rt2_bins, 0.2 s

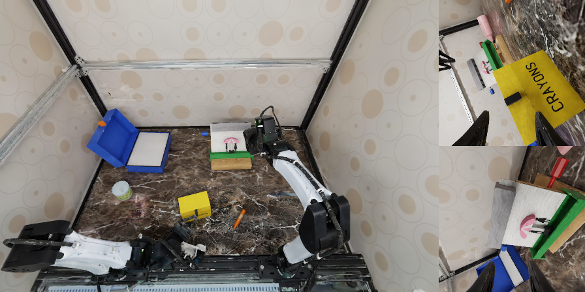R 443 -180 265, 77 25 -59, -54 -24 -81, 38. L 143 49 114, 79 -50 -36, -12 45 -88, 51. Camera -127 -55 897, 64 -1 -77, -1 -100 0

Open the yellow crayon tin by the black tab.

0 128 128 128 128 128 128 152 128 128 128 129 128 128 119
